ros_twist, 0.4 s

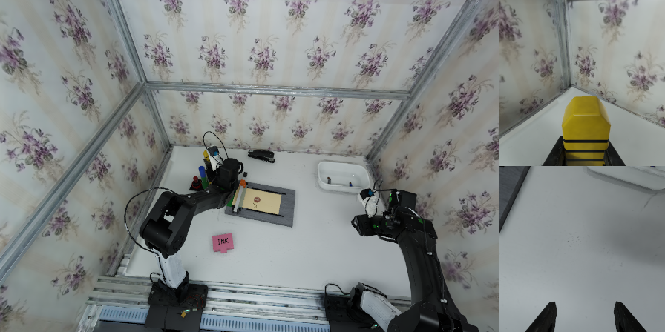R 254 -332 168, 48 12 -87, 26 -97 1, 50. L 466 261 217, 78 61 -13, 62 -79 0, 30. Camera -127 58 889, 65 4 -76, 7 -100 1

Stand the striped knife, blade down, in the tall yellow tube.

right_twist: {linear: {x: 0.000, y: 0.000, z: 0.000}, angular: {x: 0.00, y: 0.00, z: 0.00}}
right_gripper: {position: 0.051}
left_twist: {linear: {x: 0.005, y: 0.013, z: -0.005}, angular: {x: 0.01, y: -0.02, z: 0.00}}
left_gripper: {position: 0.023}
